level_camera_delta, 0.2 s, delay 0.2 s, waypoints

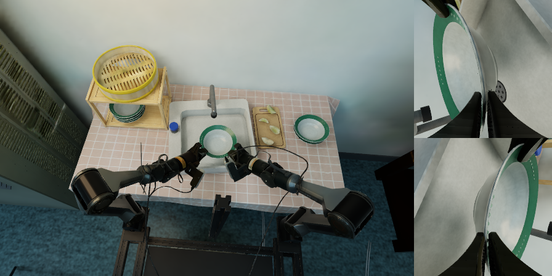R 110 882 388, -52 60 61, -38 -80 46, 3. L 0 888 397, 65 50 57, -36 86 -35, 4. Camera 1024, 1 89 46, 100 -1 0

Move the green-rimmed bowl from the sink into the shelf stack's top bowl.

R501500498500500500513 L500502500501500500496
